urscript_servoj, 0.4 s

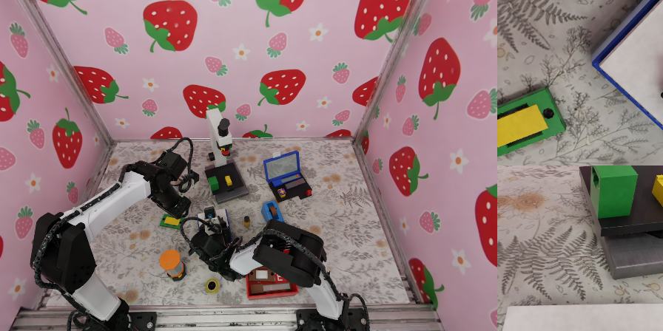R joints 66 117 52 33 50 25, 302 56 59, 92 19 -34, 20 -98 0, 42. L joints -25 97 79 -63 2 10, 307 155 123, 14 -10 -98, -58 -81 0, 42. Camera -141 -67 884, 64 -1 -77, -2 -100 -1
servoj([1.1560, 2.0413, 0.9147, 0.5717, 0.8666, 0.4362]) # right
rq_move(143) # right
servoj([-0.4425, 1.6923, 1.3796, -1.0921, 0.0276, 0.1732]) # left
rq_move(142) # left

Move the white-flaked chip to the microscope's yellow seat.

servoj([1.1528, 2.0393, 0.9120, 0.5672, 0.8548, 0.4373]) # right
rq_move(156) # right
rq_move(143) # left
